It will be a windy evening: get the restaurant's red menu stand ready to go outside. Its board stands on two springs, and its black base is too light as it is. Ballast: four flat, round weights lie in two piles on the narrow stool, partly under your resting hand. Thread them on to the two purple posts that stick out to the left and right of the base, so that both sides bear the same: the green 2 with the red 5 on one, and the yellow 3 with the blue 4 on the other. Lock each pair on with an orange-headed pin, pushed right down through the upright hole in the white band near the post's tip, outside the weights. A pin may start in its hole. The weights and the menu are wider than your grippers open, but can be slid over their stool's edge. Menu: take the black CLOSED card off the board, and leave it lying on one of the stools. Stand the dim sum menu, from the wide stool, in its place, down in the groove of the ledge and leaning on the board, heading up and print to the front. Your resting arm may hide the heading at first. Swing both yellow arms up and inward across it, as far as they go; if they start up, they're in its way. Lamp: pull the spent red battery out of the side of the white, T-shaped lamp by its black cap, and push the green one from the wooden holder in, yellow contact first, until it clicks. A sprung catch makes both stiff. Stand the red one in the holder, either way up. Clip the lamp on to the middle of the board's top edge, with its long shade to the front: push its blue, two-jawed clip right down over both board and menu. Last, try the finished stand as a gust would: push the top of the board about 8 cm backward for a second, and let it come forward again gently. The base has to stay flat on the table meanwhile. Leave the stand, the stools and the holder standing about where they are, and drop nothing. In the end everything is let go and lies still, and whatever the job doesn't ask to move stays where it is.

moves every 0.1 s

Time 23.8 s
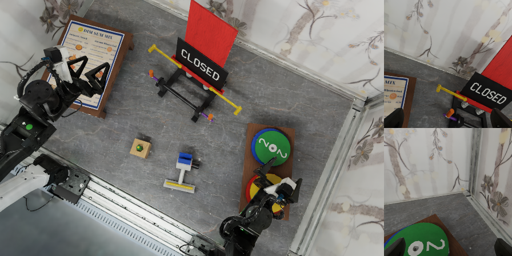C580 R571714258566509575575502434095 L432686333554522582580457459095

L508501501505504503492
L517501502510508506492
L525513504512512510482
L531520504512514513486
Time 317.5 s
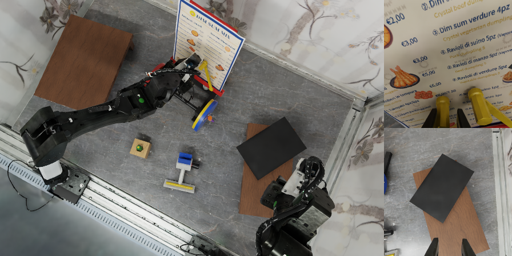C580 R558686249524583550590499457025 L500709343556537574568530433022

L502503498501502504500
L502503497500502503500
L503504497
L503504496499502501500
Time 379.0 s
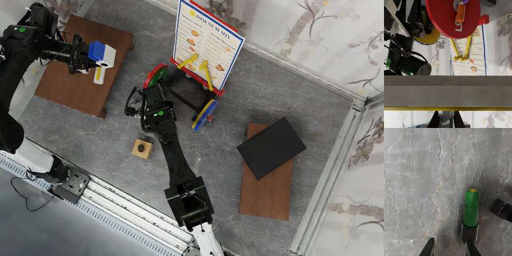C580 R472749310493596528511472595033 L436695336594534491509501600014

R506492515507502495500
R506491513506502496500
R505490512506502497500
R505490511505502497500
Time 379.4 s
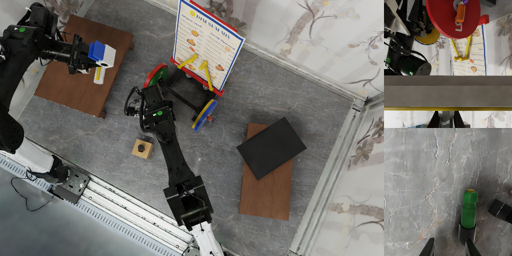C580 R472750311495595530510471595033 L436695336594534491509501600014

R505490511505502497500
R504491509504502498500
R503495506503501499500
R502498503
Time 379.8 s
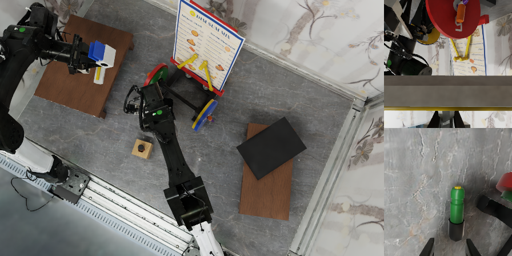C580 R473748313498594534511466594033 L436695336594534491509501600014

R501499501
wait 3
R502504503
R504508506
R503509506
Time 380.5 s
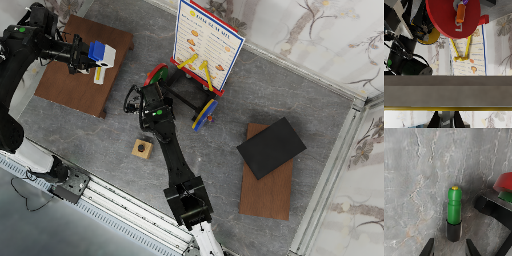C580 R473748314498594535510466593033 L436695336594534491509501600014

R503511507
R503510507
R502509508
R501508508500500501495
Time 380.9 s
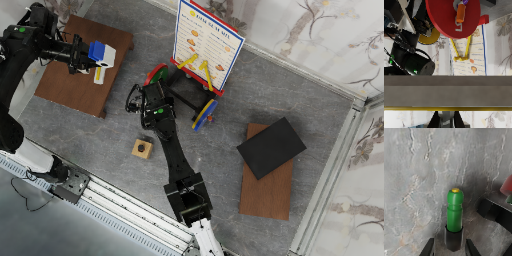C580 R474751315498594534510466594032 L436695336594534491509501600014

R501509507500500501495
R501509507
R501508505
R501505504
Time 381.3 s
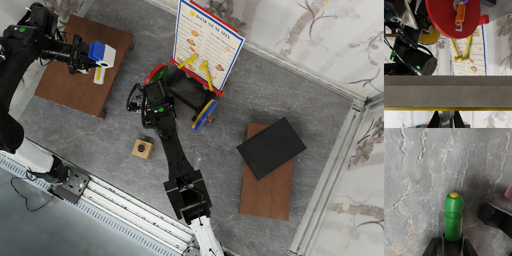C580 R474754317499594534510466594028 L436695336594534491509501600014

R501503503
R500501503
R500501502
R501502502
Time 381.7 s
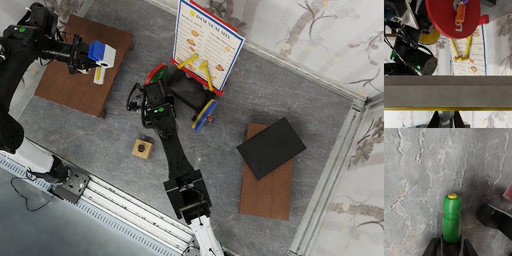C580 R474754317498594535510466593028 L436695336594534491509501600014

R501502501
R500502501499500501472
R499501500499500501472
R498501499499500500481
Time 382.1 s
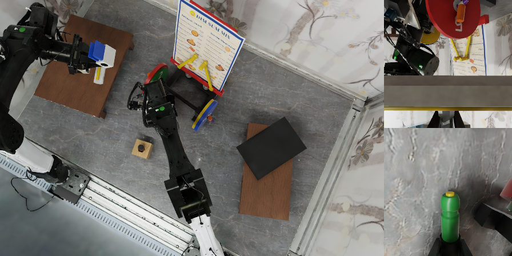C580 R474754318498594535511465593020 L436695336594534491509501600014

R499501497499500500481
R499501497499500500481
R499501497
R499501497
R499501497
R500501497
R500501498
R500501498
R500501498
R501501498
R501501498
R501501498
R500501498
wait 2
R496495495500501500490
R492489491501502501490
R487488479499505501490
R481487466497506501490
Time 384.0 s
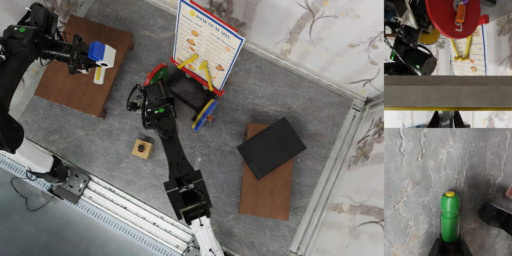C580 R473754315498594533513467594020 L436695336594534491509501600014

R482486471498505501490
R490487476497511502490
R500487482496518504490
R508487483495524505490
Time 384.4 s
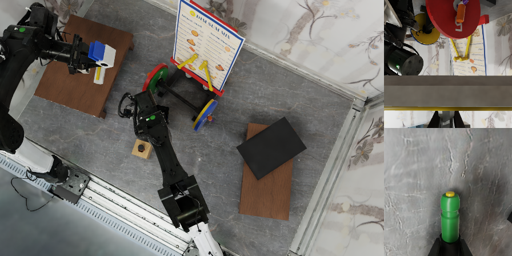C580 R469754306499596528522473594020 L436695336594534491509501600014

R512487482494526506490
R512487481494527506490
R512487482494527506490
R512487482494528506490
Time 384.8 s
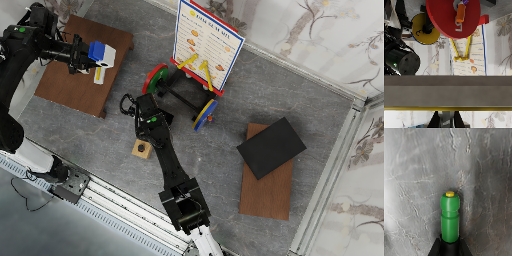C580 R471754300500598520545482588020 L436695336594534491509501600014

R513487483493528507490
R513487483493528507490
R513487483494527506490
R512487484494526505490
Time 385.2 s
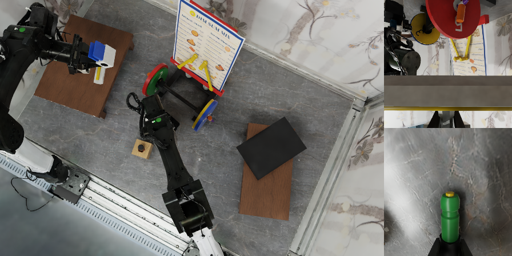C580 R475754294498599511566493575020 L436695336594534491509501600014

R511487486495523505490
R508486492498517504490
R508489494499514503490
R507490495500512502490
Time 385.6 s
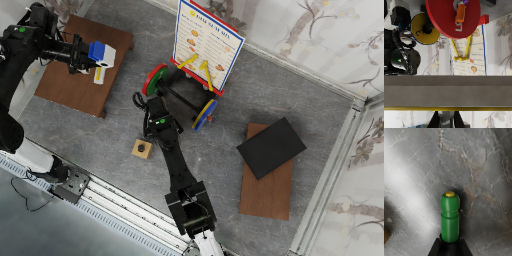C580 R476754290497600506577499564020 L436695336594534491509501600014

R506491497500510502490
R505494499501508501490
R505497501501505500490
R505500501502504500490
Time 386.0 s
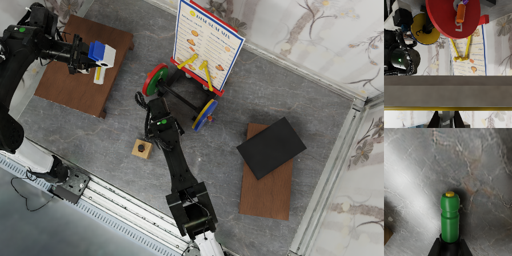C580 R477754289495600505581501559020 L436695336594534491509501600014

R505500500502503499490
R505500501
R505500501
R505500501
R505500501
R505500501
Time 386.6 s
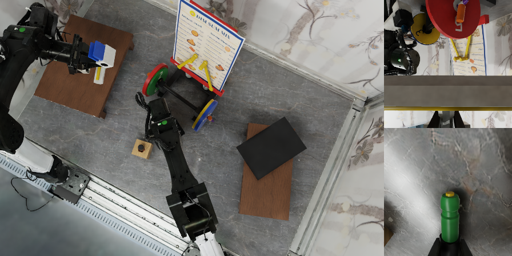C580 R477754289494600506582501558020 L436695336594534491509501600014

R505500501
R505500501500501499514
R504500500500501499511
R504500500500501499509
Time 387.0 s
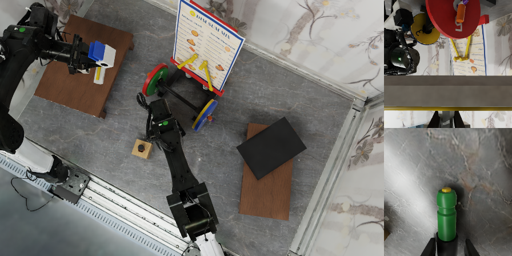C580 R478755288495600505582501557031 L436695336594534491509501600014

R501498503
R498496505
R497496504
R497496504
R497496504
R497496504
